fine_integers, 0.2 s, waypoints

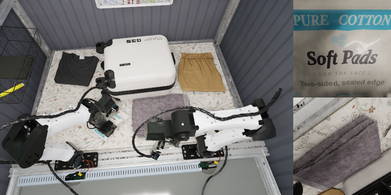R 65 -102 151, 35 14 -92, 46 83 30, 93. L 154 172 13, 5 -4 -100, -65 -76 0, 87. Camera -182 -21 878, 50 -3 -86, -8 -100 -1
6524,-10233,15120,7559,27083,3390,9305,15358,17177,1338,29208,-10880,998,8652

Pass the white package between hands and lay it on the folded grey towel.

6526,-10233,15104,7555,27082,3375,9320,15362,17164,1337,29198,-10876,1020,7217
